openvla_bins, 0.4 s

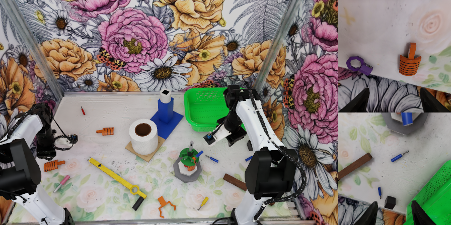R 231 109 829, -1 64 77, -46 -68 57, 49. L -519 166 893, -28 62 74, 29 79 -54, 73. Camera 876, 0 -65 -76

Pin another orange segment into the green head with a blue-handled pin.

129 127 128 129 128 128 139 129 137 129 122 128 126 203
